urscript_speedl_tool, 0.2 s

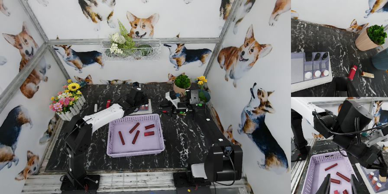R 73 602 420, -98 17 8, 9 3 100, 32. L -5 693 578, 37 52 77, 89 -44 -12, 16. Camera 889, 0 77 64, 100 0 0

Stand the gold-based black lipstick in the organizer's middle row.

speedl(in_tool([-0.005, 0.000, 0.000, 0.01, -0.01, 0.01]), a=5) # right
rq_move(167) # right
speedl(in_tool([0.064, 0.023, 0.092, 0.37, 0.01, 0.48]), a=5) # left
rq_move(255) # left
